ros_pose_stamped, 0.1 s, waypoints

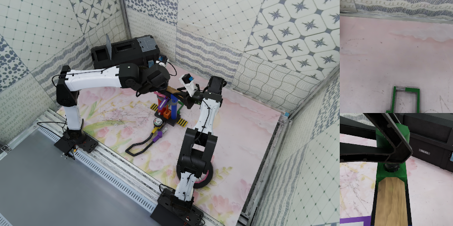R 374 -56 248, 1 95 -32, 100 -1 -1, 24. L 375 20 287, 81 6 -59, 8 -100 1, 26. Camera -131 -339 964, 46 30 -84, 54 -84 0
right_pose: {position: {x: 0.3738, y: -0.0561, z: 0.2481}, orientation: {x: -0.580, y: -0.567, z: -0.412, w: 0.414}}
right_gripper: {position: 0.0241}
left_pose: {position: {x: 0.3749, y: 0.0205, z: 0.2869}, orientation: {x: -0.891, y: -0.036, z: -0.453, w: 0.014}}
left_gripper: {position: 0.0256}

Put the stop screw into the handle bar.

right_pose: {position: {x: 0.3738, y: -0.0559, z: 0.2483}, orientation: {x: -0.580, y: -0.570, z: -0.413, w: 0.410}}
right_gripper: {position: 0.0000}
left_pose: {position: {x: 0.3729, y: 0.0211, z: 0.2770}, orientation: {x: -0.892, y: -0.034, z: -0.451, w: 0.019}}
left_gripper: {position: 0.0000}
